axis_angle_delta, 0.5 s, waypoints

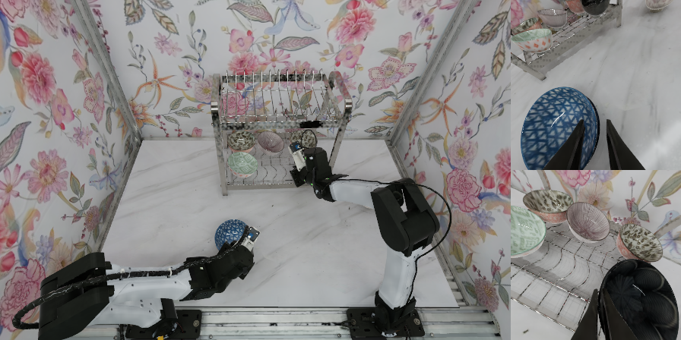R 491 -100 111, 80 25 -54, 41 -89 20, 7. L 195 81 78, 73 -36 -57, -56 -80 -21, 31. Camera -168 60 870, 65 -1 -76, -1 -100 0

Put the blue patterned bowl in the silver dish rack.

right position: 0.0 0.0 0.2; rotation: -0.96 0.29 0.05 0.1; gripper: 3.2
left position: 0.0 -0.1 0.1; rotation: 0.07 -0.52 -0.85 0.3; gripper: 0.0
